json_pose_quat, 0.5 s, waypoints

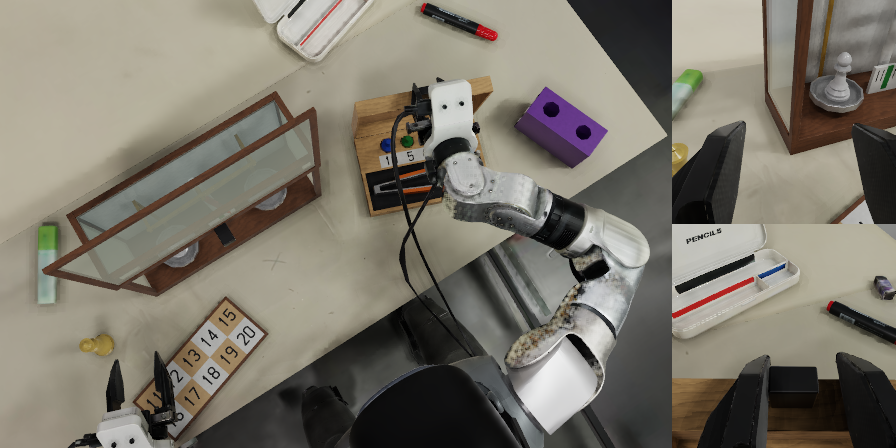R 361 -253 146, 87 -33 -37, -36 -93 1, 27. L 260 250 131, 91 -34 -21, -35 -94 1, 46. Camera 151 26 952, 15 -10 -98, -54 -84 0
{"right": {"position": [0.361, -0.253, 0.146], "rotation": [0.104, 0.815, -0.148, 0.551], "gripper": 0.027}, "left": {"position": [0.260, 0.250, 0.131], "rotation": [0.115, 0.767, -0.136, 0.616], "gripper": 0.046}}

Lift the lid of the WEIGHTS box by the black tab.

{"right": {"position": [0.359, -0.256, 0.150], "rotation": [0.110, 0.809, -0.155, 0.557], "gripper": 0.050}, "left": {"position": [0.260, 0.250, 0.132]}}
